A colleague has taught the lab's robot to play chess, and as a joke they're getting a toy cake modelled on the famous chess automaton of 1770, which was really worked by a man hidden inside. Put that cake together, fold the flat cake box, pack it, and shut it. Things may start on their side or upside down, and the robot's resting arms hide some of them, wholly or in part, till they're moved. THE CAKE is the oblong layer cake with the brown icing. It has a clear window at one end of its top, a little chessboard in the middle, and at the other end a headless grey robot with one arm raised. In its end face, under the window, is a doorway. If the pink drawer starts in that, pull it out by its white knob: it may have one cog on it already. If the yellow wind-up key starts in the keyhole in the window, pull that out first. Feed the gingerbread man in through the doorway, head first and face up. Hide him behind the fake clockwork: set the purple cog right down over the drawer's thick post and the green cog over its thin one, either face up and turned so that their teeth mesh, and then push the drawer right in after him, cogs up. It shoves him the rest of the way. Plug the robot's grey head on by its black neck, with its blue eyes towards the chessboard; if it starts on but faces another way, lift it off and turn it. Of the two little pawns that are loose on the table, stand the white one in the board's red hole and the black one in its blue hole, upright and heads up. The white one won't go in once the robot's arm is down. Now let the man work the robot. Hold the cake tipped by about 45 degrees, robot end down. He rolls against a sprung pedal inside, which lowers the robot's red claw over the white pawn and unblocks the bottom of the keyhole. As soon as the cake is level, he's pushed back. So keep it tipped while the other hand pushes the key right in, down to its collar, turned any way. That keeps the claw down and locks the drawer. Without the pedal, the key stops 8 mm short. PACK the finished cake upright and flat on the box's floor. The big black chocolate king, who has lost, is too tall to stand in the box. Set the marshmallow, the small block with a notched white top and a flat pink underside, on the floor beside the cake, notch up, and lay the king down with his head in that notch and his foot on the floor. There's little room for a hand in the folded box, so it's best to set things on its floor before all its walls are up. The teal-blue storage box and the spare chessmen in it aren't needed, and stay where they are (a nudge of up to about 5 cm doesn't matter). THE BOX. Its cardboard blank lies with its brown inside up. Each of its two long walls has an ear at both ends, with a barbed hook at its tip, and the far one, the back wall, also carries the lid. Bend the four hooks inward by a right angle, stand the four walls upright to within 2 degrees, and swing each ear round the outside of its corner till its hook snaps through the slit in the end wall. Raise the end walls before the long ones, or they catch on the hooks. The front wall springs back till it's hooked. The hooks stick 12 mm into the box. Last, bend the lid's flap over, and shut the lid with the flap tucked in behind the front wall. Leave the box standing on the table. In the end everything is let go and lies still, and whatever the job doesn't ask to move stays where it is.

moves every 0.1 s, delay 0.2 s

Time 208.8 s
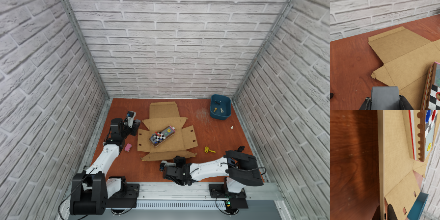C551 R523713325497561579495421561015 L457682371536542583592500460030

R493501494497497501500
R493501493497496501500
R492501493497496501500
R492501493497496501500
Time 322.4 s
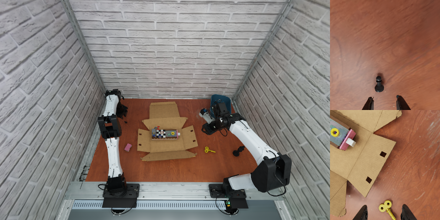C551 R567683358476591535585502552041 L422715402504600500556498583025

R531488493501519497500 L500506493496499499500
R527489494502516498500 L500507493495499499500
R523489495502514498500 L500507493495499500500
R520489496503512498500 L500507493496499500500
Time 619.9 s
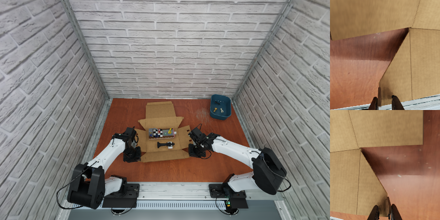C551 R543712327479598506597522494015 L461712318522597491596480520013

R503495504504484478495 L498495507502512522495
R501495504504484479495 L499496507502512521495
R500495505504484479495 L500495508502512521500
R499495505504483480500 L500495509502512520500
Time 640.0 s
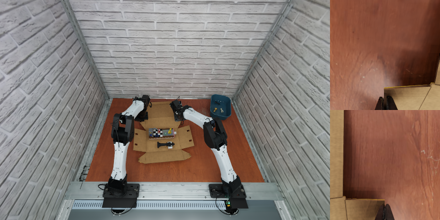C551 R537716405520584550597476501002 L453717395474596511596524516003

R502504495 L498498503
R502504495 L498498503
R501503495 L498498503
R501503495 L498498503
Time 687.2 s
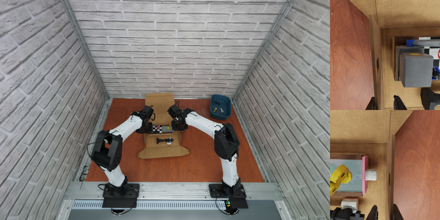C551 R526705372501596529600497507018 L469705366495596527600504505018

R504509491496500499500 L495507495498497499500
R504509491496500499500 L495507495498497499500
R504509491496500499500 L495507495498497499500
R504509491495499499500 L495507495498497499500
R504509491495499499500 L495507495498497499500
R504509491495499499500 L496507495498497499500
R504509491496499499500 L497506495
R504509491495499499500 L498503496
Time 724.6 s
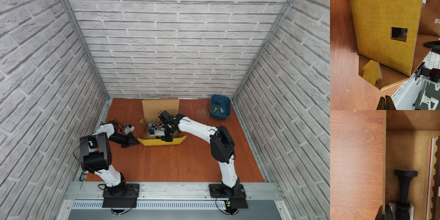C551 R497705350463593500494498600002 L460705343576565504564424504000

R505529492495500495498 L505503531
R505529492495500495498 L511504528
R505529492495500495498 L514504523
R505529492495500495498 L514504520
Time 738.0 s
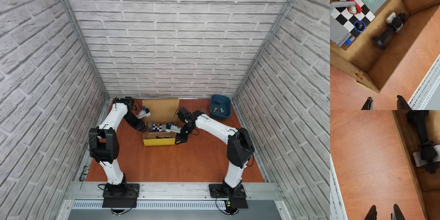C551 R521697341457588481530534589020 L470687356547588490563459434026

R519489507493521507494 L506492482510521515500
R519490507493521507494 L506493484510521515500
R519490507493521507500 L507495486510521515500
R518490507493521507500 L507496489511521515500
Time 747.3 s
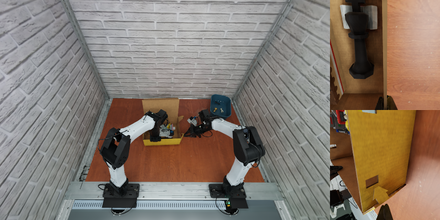C551 R535705358424565498565576504000 L487705350502600504505504400003

R481502503 L493522491493501503498
R479500501 L493522491493501503498
R478499500 L493522491493501503498
R479499499 L493522491493501503498
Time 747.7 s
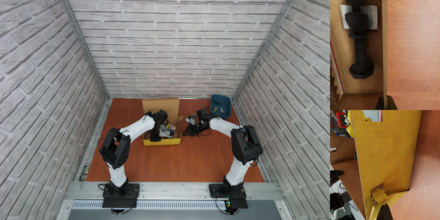C551 R532705360425566498566575503000 L487705350502600504505504400003

R479498499500498503500 L493522491493501503498
R478497498500497503500 L493522491493501503498
R478496498500497503500 L493522491493501503498
R478495498500497503500 L493522491493501503498
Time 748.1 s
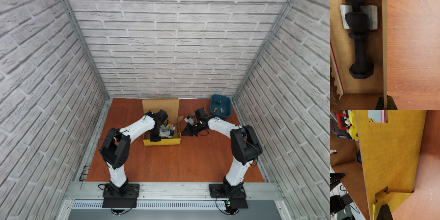C551 R530704360426567498567574501000 L487705350502600504505504400003

R478495498501496504500 L493522491493501503498
R478494498502495504500 L493522491493501503498
R478494498503495505500 L493522491493501503498
R478494498503494505500 L493522491493501503498
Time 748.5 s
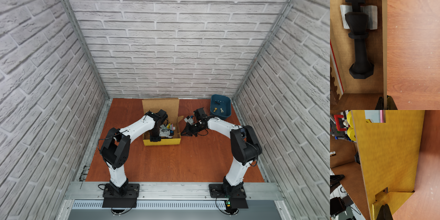C551 R529705360427569499569573499000 L487705350502600504505504400003

R478494498503494505500 L493522491493501503498
R478494498503494505500 L493522491493501503498
R478494498503494506500 L493522491493501503498
R478494498503494506500 L493522491493501503498
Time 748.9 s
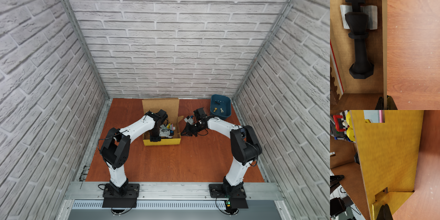C551 R529705360428569499569572498000 L487705350502600504505504400003

R478494498503494506500 L493522491493501503498
R487501500503494506500 L493522491493501503498
R497507503503494506500 L493522491493501503498
R509505504503494506500 L493522491493501503498
R521502504502495506500 L493522491493501503498
R529499501501496504500 L493522491493501503498
R532497495500497502500 L493522491493501503498
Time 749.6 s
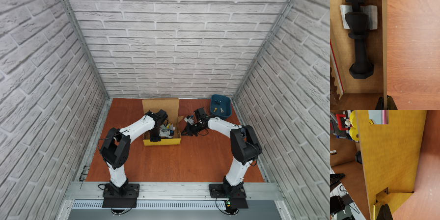C551 R531704361426567499567574502000 L487705350502600504505504400003

R519493506501498502500 L493522491493501503498
R508488520503499502500 L493522491493501503498
R499487523504499502500 L493522491493501503498
R494493530502500502500 L493522491493501503498
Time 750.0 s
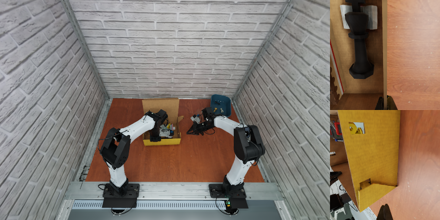C551 R541703364426567501567574501000 L487705350502600504505504400003

R492503530498500501500 L493522491493501503498
R490506536497501501500 L493522491493501503498
R492507526497501500500 L493522491493501503498
R491506526497502500500 L493522491493501503498
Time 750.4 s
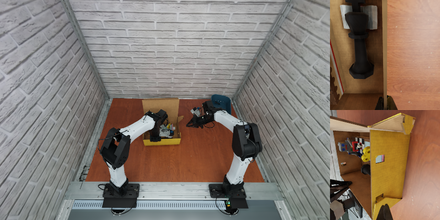C551 R540697375425565507566575506000 L487705350502600504505504400003

R490506529496502500500 L493522491493501503498
R488507537497502500500 L493522491493501503498
R487511536496502499500 L493522491493501503498
R486513530495502499500 L493522491493501503498
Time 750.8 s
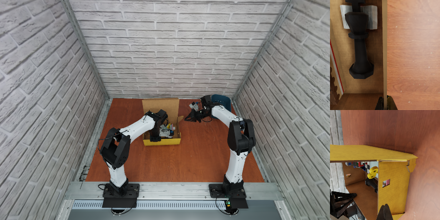C551 R537694388424564511565576507000 L487705350502600504505504400003

R485514527495501498500 L493522491493501503498
R483515525495500498500 L493522491493501503498
R485523518494500498500 L493522491493501503498
R489532510494500498500 L493522491493501503498
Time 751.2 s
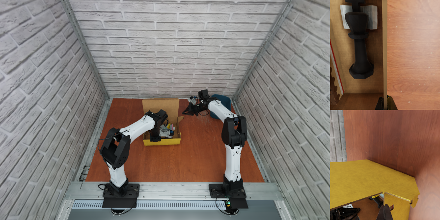C551 R535693399424564514565576506000 L487705350502600504505504400003

R493542500493500498500 L493522491493501503498
R495546499494499499500 L493522491493501503498
R500541495496499499500 L493522491493501503498
R504537491496499499500 L493522491493501503498
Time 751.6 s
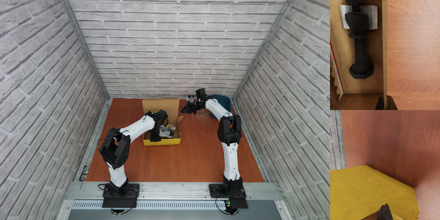C551 R533698403425564513565576504000 L487705350502600504505504400003

R508529484497499499500 L493522491493501503498
R509517481 L493522491493501503498
R506507476 L493522491493501503498
R502496476504498501500 L493522491493501503498
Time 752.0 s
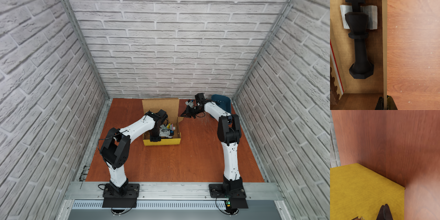C551 R534707399425566510566575500000 L487705350502600504505504400003

R494492479505498501500 L493522491493501503498
R487493480505498501500 L493522491493501503498
R482496484504498501500 L493522491493501503498
R478498485502498501500 L493522491493501503498
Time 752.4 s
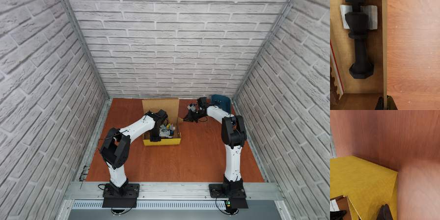C551 R536707392426566510566575499000 L487705350502600504505504400003

R478497489 L493522491493501503498
R478496491 L493522491493501503498
R478494492 L493522491493501503498
R478493492 L493522491493501503498
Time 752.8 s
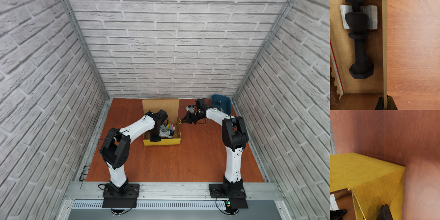C551 R533707388426566511567574501000 L487705350502600504505504400003

R478492492502498502500 L493522491493501503498
R479491492502498502500 L493522491493501503498
R478490492502497503500 L493522491493501503498
R476489491502496503500 L493522491493501503498
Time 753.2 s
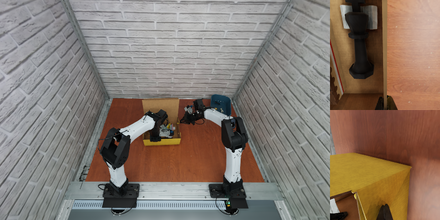C551 R530707387427568512568573499000 L487705350502600504505504400003

R473488490502495504500 L493522491493501503498
R471487489502495505500 L493522491493501503498
R471487489503494505500 L493522491493501503498
R471487489503494506500 L493522491493501503498
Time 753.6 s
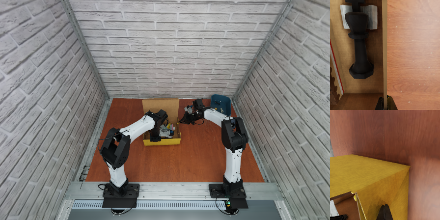C551 R530707387429569513570572497000 L487705350502600504505504400003

R472487489503493506500 L493522491493501503498
R476488490502494507500 L493522491493501503498
R476488490502493507500 L493522491493501503498
R476488490502493507500 L493522491493501503498
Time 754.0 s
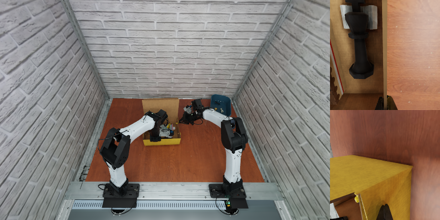C551 R528707387430570514570571497000 L487705350502600504505504400003

R476488490502493507500 L493522491493501503498
R476488490502493507500 L493522491493501503498
R476488490502493507500 L493522491493501503498
R474490490502493507500 L493522491493501503498
R471491490502493507500 L493522491493501503498
R470493490502493507500 L494522491493501503498
R467494490503493507500 L493522491493501503498
R465496490503493507500 L493522491493501503498
R463497490503492506500 L493522491493501503498
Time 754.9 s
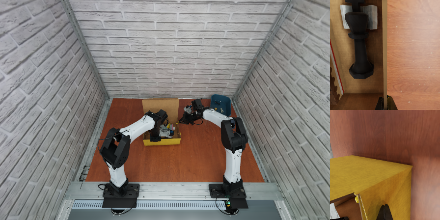C551 R528707387430570514570571496000 L487705350502600504505504400003

R465497489503492506500 L494522491493502503498
R466497488502491507500 L494522490493502503498
R466497487502491507500 L495522490493502503498
R466497487502491507500 L495522490493503503498
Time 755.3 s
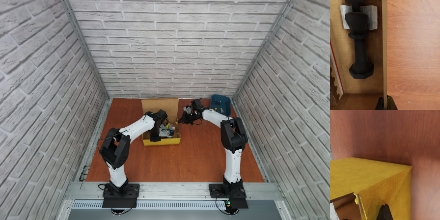C551 R528707388430570515570571495000 L487705350502600504506504400003

R466497487502491507500 L495522490493503503498
R466497487502491507500 L495522490493503503498
R466497487502491507500 L495522490493502503498
R467497487502491507500 L495522490493503503498
R475497489502491507500 L495522490493503503499
R484498491502490507500 L495522490493503503498
R493499494502491507500 L495522490493503503498
R501499495502491507500 L495522490493503503498
R510498496501492507500 L495522490493503503498
R517498497500493505500 L495522490493503503498
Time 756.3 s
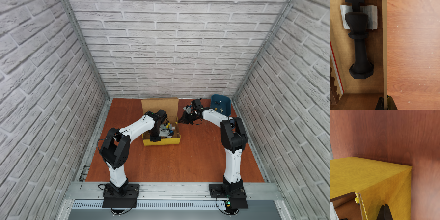C551 R528706388429569515570572498000 L487705350502600504506504400003

R514500496499495503500 L495522490493503503498
R514499496500496502500 L496518492493503503498
R511497496500496501500 L497515494493503503498
R511495496501496501500 L497512495493503503498
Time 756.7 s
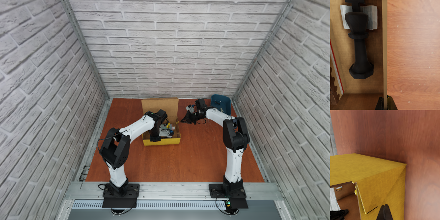C551 R533706388426566513567574500000 L487705350502600504506504400003

R509494497501496502500 L499510497493503503498
R506493499501496502500 L499510496494503503498
R502492499502496502500 L499507497495502503498
R498492499502496502500 L499505499496502503498
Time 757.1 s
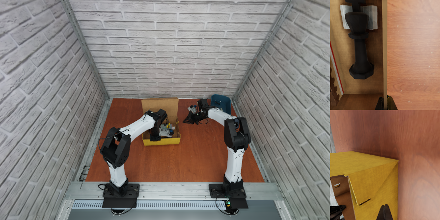C551 R537706387427567511567574500000 L487705350503600502506502400003

R497495498501497502500 L499502500496502503498
R496495498501497502500 L500499500496502503498
R496495499502497502500 L500497501497502502498
R496495499502498502500 L500498500497502502520
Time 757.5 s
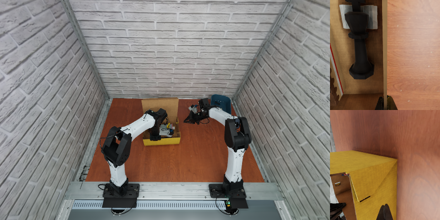C551 R538705387426567511567574500000 L487705351502600500506500400003

R496495499502498502500 L499498499498502502520
R497495500502498502500 L500498500498501501515
R497495500502498502500 L501496501
R497495500502498502500 L501496501
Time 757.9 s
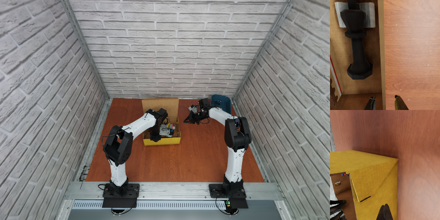C551 R538705387426567511567574500000 L487706350500600498505498400021

R496495499502498502500 L501496501
R496495499502498502500 L501496501
R497495500502498502500 L501496501
R498495500502498502500 L502496501
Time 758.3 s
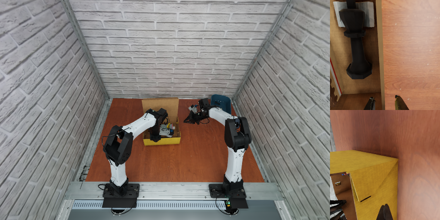C551 R538705387426567511567574500000 L487706350500600498504498400022

R498495500502498502500 L502496501
R497496500 L502496501
R497496500 L501496502
R497496500 L501496502
R498496500 L501497501
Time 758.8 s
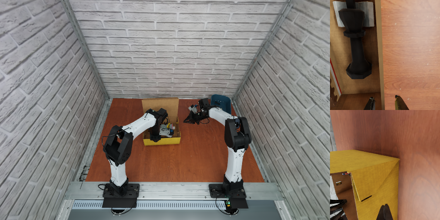C551 R538705387426566510567575501000 L487706350500600498504498400022

R498496500 L501498500
R498496500 L501498500
R498497500 L501498500
R498497500 L501498500
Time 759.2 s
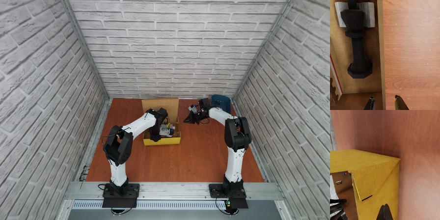C551 R538705387425566510566575501000 L487705350500600498504498400022

R498497501 L501498501
R498497501 L501499500
R498497501
R499497501
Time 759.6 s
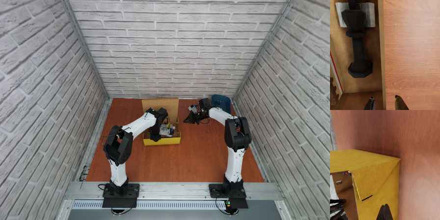C551 R538705387425566510566575501000 L487705351500600498504498400022

R499497501
R499497501
R499497501
R499497501
R499497501
R499498501
R499498501
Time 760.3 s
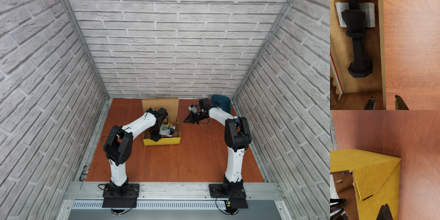C551 R537705387425565510566575502000 L487705351500600498504498400022

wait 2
R503491493507496500508 L501489500
R506483484513493499508 L500477500
R506477481518489499509 L499469500
R504476482521487499506 L497468497
R502481488522486499509 L485474495501492499500
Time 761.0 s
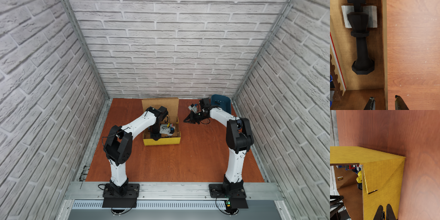C551 R538700385424564512565575511006 L488701352501600499504499400022

R501487488521485499507 L474479494502485497500
R500488490521485498509 L466481496505478495500
R499486492521485498506 L463481497507475494500
R497483493522485498505 L467483499508474493500
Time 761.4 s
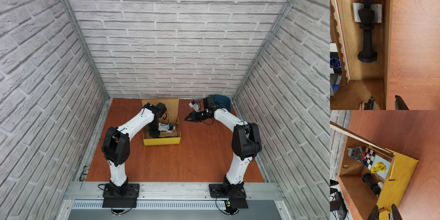C551 R538689381422560517562567541019 L482694352502600500515499401022

R496483494522485499500 L470486502508474492500
R495482495522485499500 L470488503509474492500
R495481497522485499500 L470488504509474492500
R493479499523484499500 L471487504510474492500
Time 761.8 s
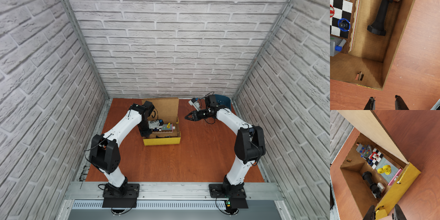C551 R538683380421557520556556561023 L472690351506600505537502407022

R492476501523484499500 L471486505510474492500
R490475501523484499500 L471487505510474492500
R489476499522484499500 L470487505510474492500
R488477498522484499500 L470487505510474493500
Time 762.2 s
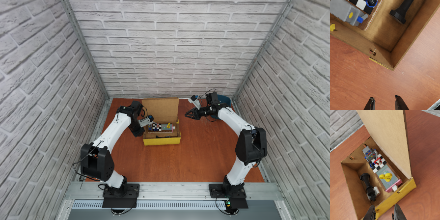C551 R537675382418553522546537580023 L461687351510599513561505421022

R487478499522484499500 L470487505511474493500
R487478500521484499500 L471487505511474493500
R487479502521484498500 L470487505511474493500
R485483504520484498500 L470486506511474493500
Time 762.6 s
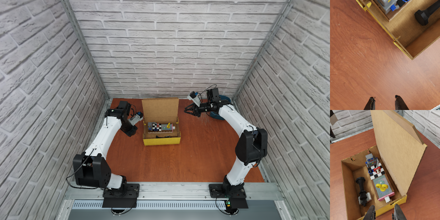C551 R534665383415548524534514593023 L451684352511597523580505440022

R484490506518484498500 L469486507511474493500
R483498509516484497500 L469487506511475493500
R483502511515484496500 L469487506511475493500
R481500514515484496500 L480490505509482495500
